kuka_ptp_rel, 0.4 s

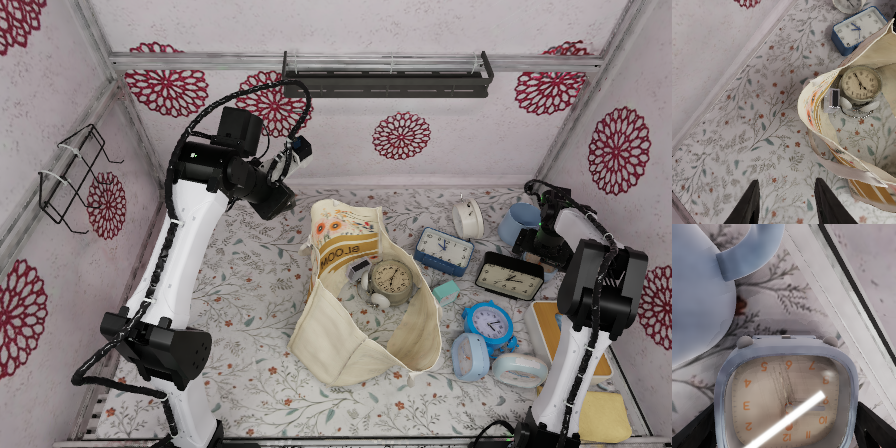R joints -18 129 101 -50 12 16, 453 -484 37, 16 -27 -95, -58 -80 13, 93. L joints -15 106 129 -78 13 34, 402 157 334, 49 -36 -80, -76 -63 -18, 41. Camera -128 62 891, 64 -1 -77, -1 -100 0

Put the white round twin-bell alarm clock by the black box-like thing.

R: PTP_REL {A1 0.26, A2 -2.18, A3 1.56, A4 -3.67, A5 -0.05, A6 0.30}
R: GRIP(93.8)
L: GRIP(41.3)
